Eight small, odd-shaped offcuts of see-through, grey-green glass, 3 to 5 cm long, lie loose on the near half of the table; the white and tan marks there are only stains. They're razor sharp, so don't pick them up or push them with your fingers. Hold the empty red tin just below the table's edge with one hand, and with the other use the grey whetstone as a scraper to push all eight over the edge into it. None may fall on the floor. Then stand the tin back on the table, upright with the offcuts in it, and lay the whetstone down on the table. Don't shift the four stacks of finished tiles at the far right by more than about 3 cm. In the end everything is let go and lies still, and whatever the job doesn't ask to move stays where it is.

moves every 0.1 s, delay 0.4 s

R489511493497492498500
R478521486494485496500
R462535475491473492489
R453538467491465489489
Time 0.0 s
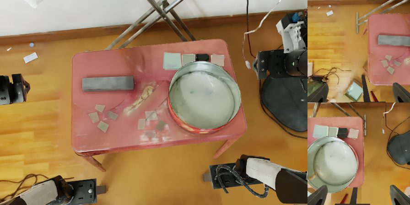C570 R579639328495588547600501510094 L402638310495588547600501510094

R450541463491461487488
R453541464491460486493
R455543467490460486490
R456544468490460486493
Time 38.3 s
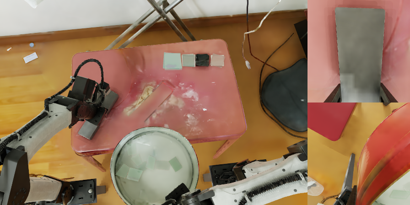C570 R518686238494600498442498581004 L445709314513596523588500452052

R516510569498514495496 L500501498
R511511559498511495496 L500501498
R503512542498505496496 L500501498
R495512533499502499496 L499501498
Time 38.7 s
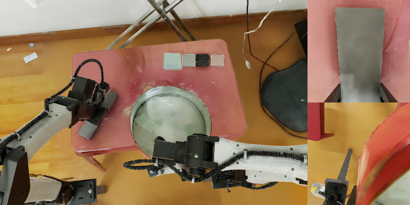C570 R522688269497600500473499596004 L445709314513596523588500452052

R493520521 L499501498
R493528513 L499501498
R495530506 L500501498
R499532502498498498496 L500501498
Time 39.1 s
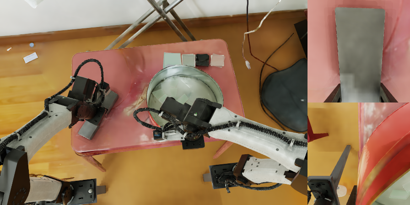C570 R527691287502600499491501600004 L445709314513596523588500452052

R500524500498499498496
R499516501 L499501498
R499511501
R501510500498499498496 L499501498
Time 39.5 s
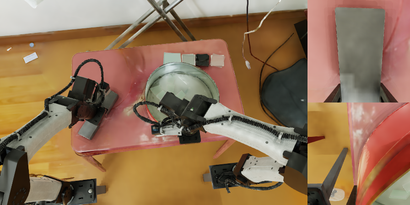C570 R525696291500600500491500600004 L445709314513596523588500452052

R502510499497499497496
R503510498497499497496
R503509498497499497496
R503506498
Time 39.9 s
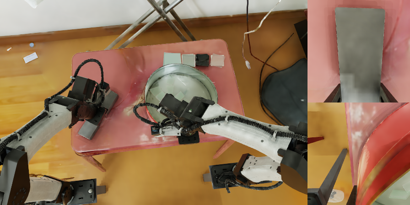C570 R524699291499600501491499600004 L445709314513596523588500452052

R502504498
R502503497
R502502496
R502502496
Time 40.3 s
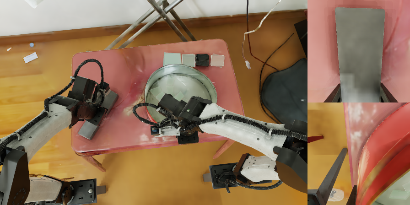C570 R524700292500600500491500600004 L445709314513596524588500452052

R502501496
R501502496
R501501496
R501501497
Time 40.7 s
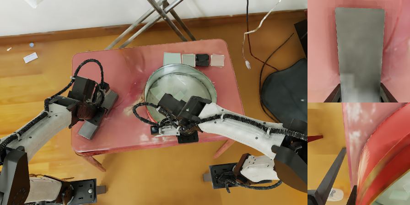C570 R524701292501600501490500600004 L445709314513596524588500452052

R501501497
R501501497
R501501497
R501501497
R501501497
R501501497
R501501497
R501500497
R501500497
R501500497499500500540 L500500500500500500530
R501500497499500500540 L500500500500500500530
R501500499499500500531 L500500500500500500525
R500498501500500500505 L502496506
R500498501 L503494509503497498500
R500498501 L503494508502497498500
R500498502 L503494508502497498500
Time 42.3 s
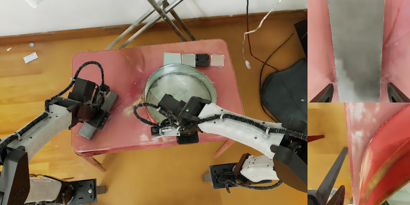C570 R525702291501600499490501600043 L445711312512597521587500450080

R500498502 L503494508503498498500
R499487502 L502481507502498499500
R499476502 L501468506
R499462502 L493451502
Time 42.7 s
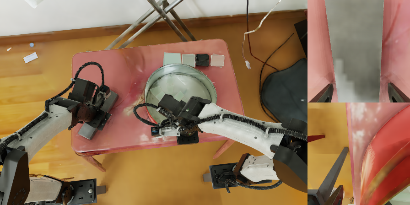C570 R525702291501600498490502600046 L445711312512597520586500450080

R500454501 L485441494
R509453493 L479446487
R517454485 L476456483497500501500
R521461480 L483478482495502502500
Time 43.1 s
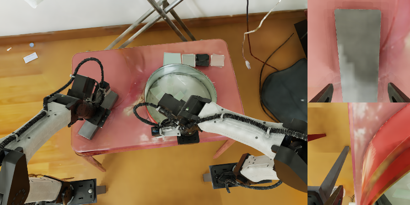C570 R525699291503600497490503599047 L446706315513597523587500450080

R519466480 L489492483495503502500
R512477486 L495499487496503502500
R505484492 L496499492498503501500
R501489497 L497498495
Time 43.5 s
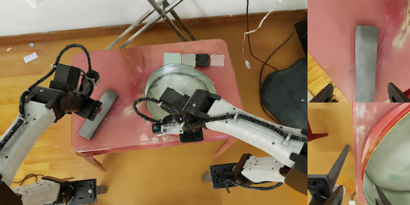C570 R527687290502600498490502599047 L441688315514595527589501454080

R498490499503501502500 L497498496
R497491500503501503500 L497497497
R496491500504501503500 L498498499
R497492501503501503500
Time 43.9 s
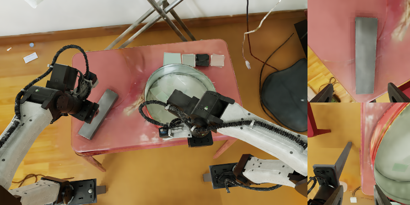C570 R531682286504600497490504599047 L440688312513596523588499453080

R498494501503501502500
R500497502
hold
hold
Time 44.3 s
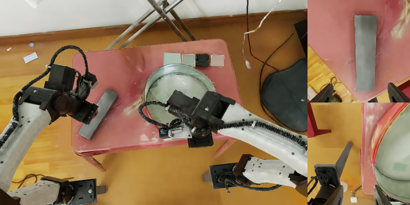C570 R531681285503600497490503599047 L439687312513596523587500451080

hold
hold
hold
hold
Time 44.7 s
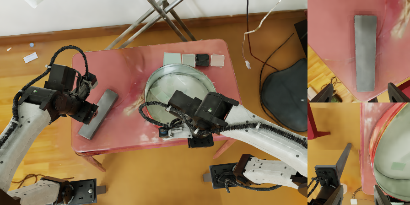C570 R531680285501600499491502600047 L439687312513596523587500451080

hold
hold
hold
hold
